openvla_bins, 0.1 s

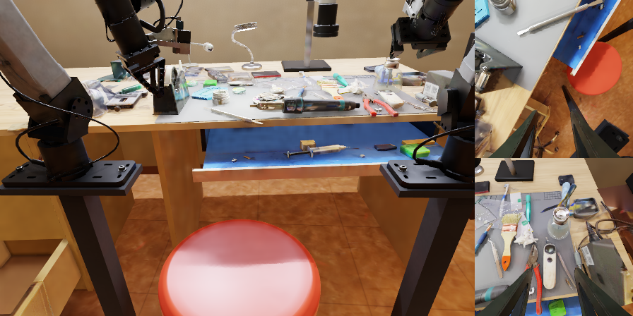R 412 -254 738, 10 30 95, 99 1 -11, 61. L -175 -146 640, 27 77 58, 51 40 -76, 49. Camera 270, -3 -88 -48

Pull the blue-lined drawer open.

129 136 138 129 129 128 155 139 144 130 128 143 139 106
